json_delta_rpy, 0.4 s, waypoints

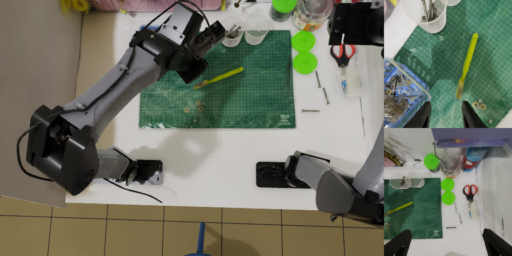R 279 -279 304, 49 0 -87, -2 -100 -2, 92. L 282 35 106, 25 -28 -93, -79 -62 -2, 41. Camera -13 -8 844, 16 7 -98, 2 -100 -6

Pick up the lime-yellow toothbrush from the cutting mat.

{"left": {"position": {"x": -1.6, "y": -51.4, "z": -34.6}, "rotation": {"roll": -1.7, "pitch": 0.2, "yaw": -12.1}}}
